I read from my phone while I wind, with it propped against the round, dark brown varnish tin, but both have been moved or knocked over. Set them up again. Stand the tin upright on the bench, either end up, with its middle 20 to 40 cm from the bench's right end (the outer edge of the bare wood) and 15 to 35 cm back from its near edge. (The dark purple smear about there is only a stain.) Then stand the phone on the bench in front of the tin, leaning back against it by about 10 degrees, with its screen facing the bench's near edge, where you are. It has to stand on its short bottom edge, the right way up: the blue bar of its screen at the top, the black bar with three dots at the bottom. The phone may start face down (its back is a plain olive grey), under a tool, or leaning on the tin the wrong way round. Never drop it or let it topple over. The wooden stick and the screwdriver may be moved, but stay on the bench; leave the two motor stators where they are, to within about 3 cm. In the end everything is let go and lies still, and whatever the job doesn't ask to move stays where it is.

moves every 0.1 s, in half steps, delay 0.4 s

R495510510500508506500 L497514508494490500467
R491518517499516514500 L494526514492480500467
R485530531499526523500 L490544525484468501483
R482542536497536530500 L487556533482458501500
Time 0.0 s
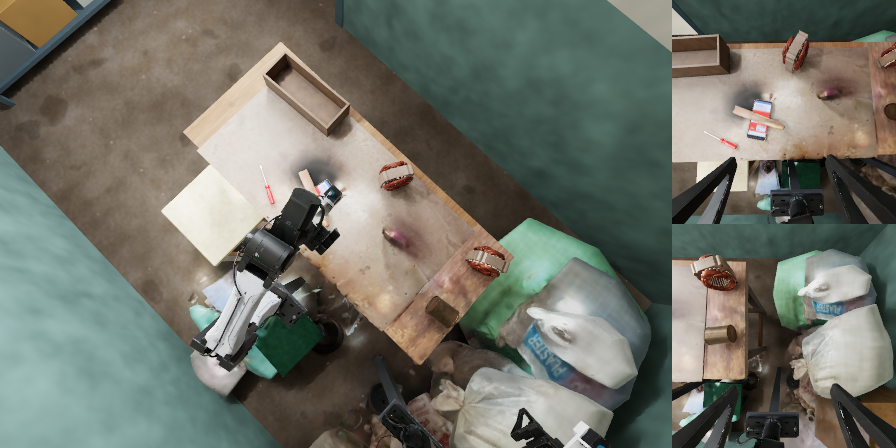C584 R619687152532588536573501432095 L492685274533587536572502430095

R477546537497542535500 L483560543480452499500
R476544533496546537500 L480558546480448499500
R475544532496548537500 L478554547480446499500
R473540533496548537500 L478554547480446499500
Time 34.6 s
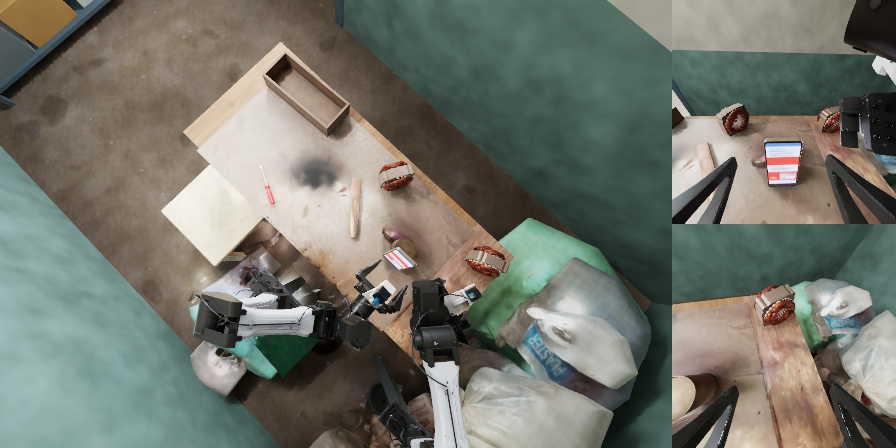C584 R584714222566570526550485415094 L541705237570519569571498429094

done
